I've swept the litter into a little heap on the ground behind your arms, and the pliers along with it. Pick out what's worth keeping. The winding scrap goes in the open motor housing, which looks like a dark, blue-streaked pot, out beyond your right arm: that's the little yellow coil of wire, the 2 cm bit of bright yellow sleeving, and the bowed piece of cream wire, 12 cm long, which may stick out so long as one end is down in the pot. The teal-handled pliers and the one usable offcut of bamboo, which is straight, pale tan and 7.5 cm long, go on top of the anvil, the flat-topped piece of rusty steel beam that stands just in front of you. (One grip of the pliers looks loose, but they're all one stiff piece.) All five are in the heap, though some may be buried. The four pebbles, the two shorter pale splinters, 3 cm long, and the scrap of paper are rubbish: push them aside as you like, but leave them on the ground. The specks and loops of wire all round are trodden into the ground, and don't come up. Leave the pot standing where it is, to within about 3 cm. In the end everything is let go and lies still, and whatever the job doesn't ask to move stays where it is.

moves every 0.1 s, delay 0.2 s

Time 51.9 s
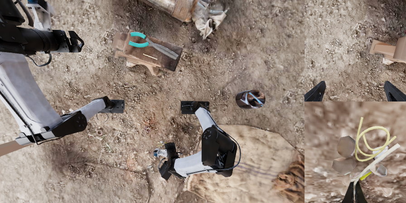C592 R532680162500600499481501598005 L418607306503589546600496501094

R501491501
R501477504
R501464506
R499454510
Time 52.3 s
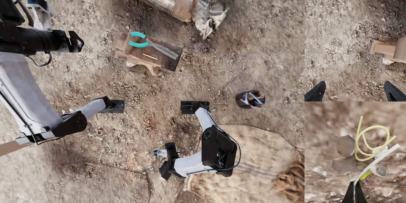C592 R532679163501600501480499598005 L418607306503589546600496501094

R497447514497501503497
R496458510496501503497
R496471503496500503497
R495483498497500503497
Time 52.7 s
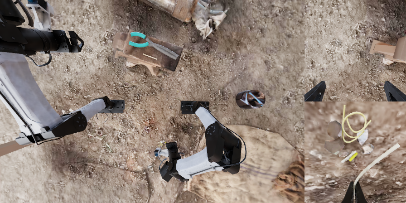C592 R533669168503600502481498598005 L418607306503589546600496501094

R495487495496500503497
R494487493496500504497
R493487492495500504497
R493487493495500504497
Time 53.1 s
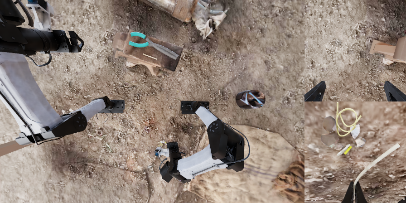C592 R534668169503600503481497598005 L418607306503589546600496501094

R494489494496500503497
R496494496498500502497
R498499498
hold
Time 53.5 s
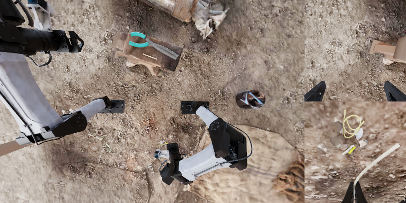C592 R532665167500600499481501598005 L418607306503589546600496501094

R500502501
R500502501
R500502501
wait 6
R500496515500505501497
R500490529499509501497
R500484539499512501497
R499478541498515503497
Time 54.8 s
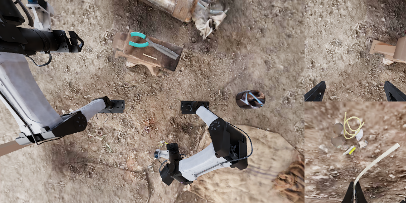C592 R533665171501600500483500599005 L418607306503589546600496501094

R501479541498516502496
R504483543499517501497
R505484544499518500497
R506484543499518500497
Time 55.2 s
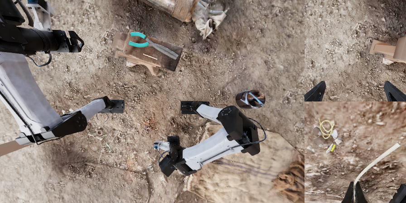C592 R531658182497600496497504600005 L418607306503589546600496501094

R506484542499518500497
R507485542500518500497
R507485542500518500496
R508486542500517500497
